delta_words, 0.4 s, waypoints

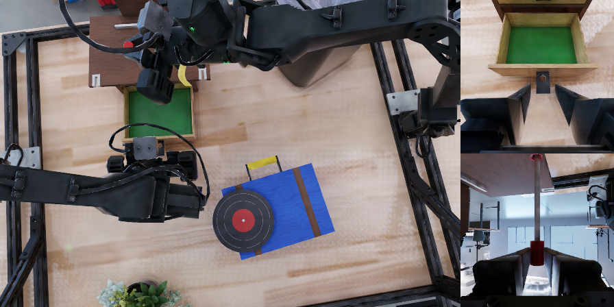R -168 466 264, -91 37 16, -17 0 -98, 17. L -158 660 116, -4 81 58, 100 0 7, 40. Camera 697, 0 98 18, 100 0 0

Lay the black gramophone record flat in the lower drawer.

R right 0 tipaway 0 close 10 L right 4 up 26 near 12 tipaway 4 cw 11 tipleft 2 open 1
